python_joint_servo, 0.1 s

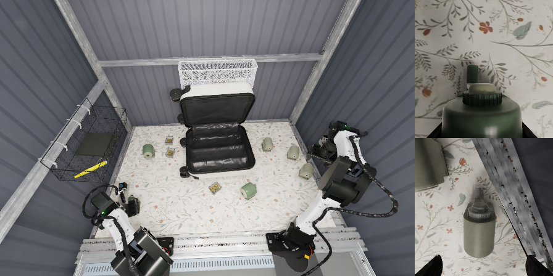R joints -32 109 97 -72 1 -3, 323 -506 130, 9 -5 -99, -48 -88 0, 79. L joints 49 52 23 -37 20 36, 170 418 48, 51 7 -86, 15 -99 1, 63. Camera -124 49 873, 65 -1 -76, -4 -100 -2
right.servo_j([-0.550, 1.897, 1.685, -1.259, 0.010, -0.057])
right.gripper.move(0.079)
left.servo_j([0.861, 0.912, 0.406, -0.645, 0.342, 0.637])
left.gripper.move(0.063)

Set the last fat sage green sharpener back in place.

right.servo_j([-0.550, 1.897, 1.684, -1.259, 0.010, -0.057])
left.servo_j([0.861, 0.913, 0.408, -0.657, 0.335, 0.638])
left.gripper.move(0.086)
